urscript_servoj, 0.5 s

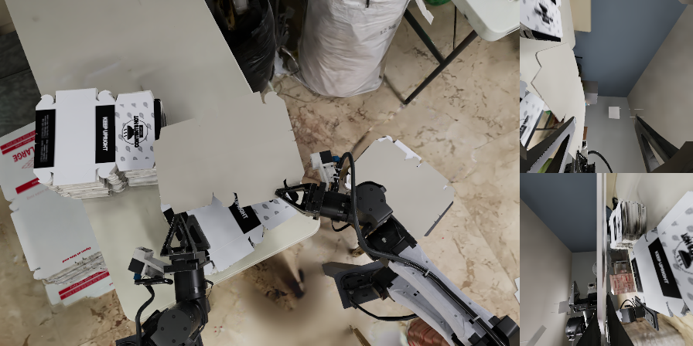R joints 21 58 37 11 -37 86, 275 -94 274, 52 85 -13, -9 -10 -99, 2. L joints -60 57 37 28 -49 -89, 266 110 332, 98 -17 9, -7 11 99, 79. Camera 165 -19 1028, 22 -5 -97, -28 -96 -1
servoj([0.3643, 1.0104, 0.6474, 0.1856, -0.6434, 1.4977]) # right
rq_move(249) # right
servoj([-1.0428, 0.9886, 0.6377, 0.4818, -0.8612, -1.5610]) # left
rq_move(34) # left

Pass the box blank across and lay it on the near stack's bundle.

servoj([0.2159, 0.9577, 0.4410, 0.1119, -1.0743, 1.2329]) # right
rq_move(255) # right
servoj([-0.9839, 0.6170, 0.4711, 0.4606, -0.9299, -1.5693]) # left
